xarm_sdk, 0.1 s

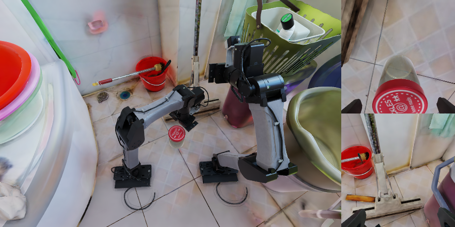R 277 -196 463, 87 2 -49, 3 -100 0, 92. L 197 -50 168, 0 -3 -100, -76 -65 2, 92. Camera -180 21 862, 54 -1 -84, -5 -100 -2
right.set_servo_cartesian([277.1, -195.7, 463.2, 179.6, -60.8, 2.0])
right.set_gripper_position(850)
left.set_servo_cartesian([197.5, -50.4, 168.2, 179.0, -1.4, -49.7])
left.set_gripper_position(847)

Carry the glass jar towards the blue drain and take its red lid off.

right.set_servo_cartesian([277.1, -195.7, 463.3, 179.6, -60.9, 2.0])
left.set_servo_cartesian([204.8, -48.5, 161.3, 180.2, 1.0, -49.7])
left.set_gripper_position(850)
